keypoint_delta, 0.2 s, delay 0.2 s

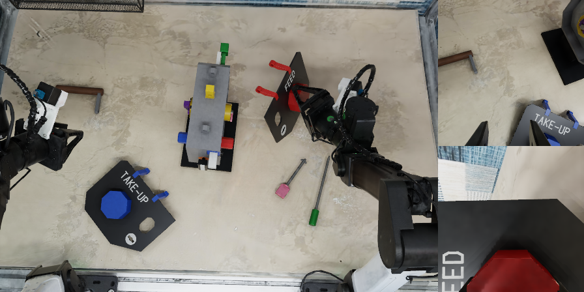R 199 911 407, -50 41 76, 36 90 -24, 62. L -289 790 277, 37 75 55, 89 -12 -43, 33. Camera 1002, 1 95 30, 100 -1 0

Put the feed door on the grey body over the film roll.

R474496469464452455411388492 L500500500496501502504499498
